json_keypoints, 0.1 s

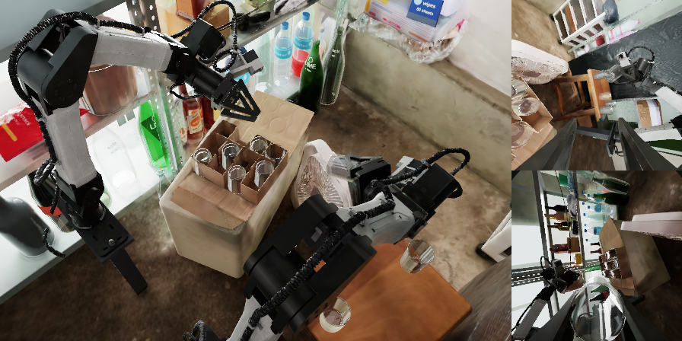R 434 -123 266, 35 84 -41, -10 -41 -91, 50. L 383 112 282, 29 -89 -35, -25 -42 87, 57. Camera -32 -327 960, 39 40 -83, 72 -69 0
{"right": {"points": [392.6, -224.0, 315.8, 437.9, -109.0, 297.9, 431.1, -137.2, 234.6]}, "left": {"points": [348.2, 218.7, 324.3, 373.0, 95.5, 315.7, 392.5, 128.0, 248.9]}}

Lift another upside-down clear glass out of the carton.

{"right": {"points": [377.9, -245.7, 342.6, 424.2, -146.7, 291.4, 421.7, -160.4, 269.3]}, "left": {"points": [336.6, 228.2, 308.3, 351.0, 106.4, 279.5, 365.0, 147.1, 216.2]}}
